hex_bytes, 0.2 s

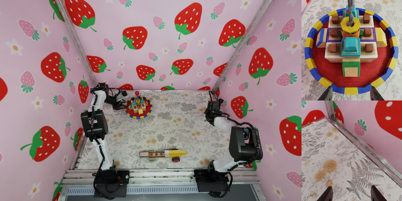R 502 772 534, 58 54 62, 75 -5 -66, 49. L -184 738 559, 67 71 22, 30 1 -95, 49. Camera 904, 1 78 63, 100 -2 0

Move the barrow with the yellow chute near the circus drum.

8047FC7FE80080080075A800800800800800800755
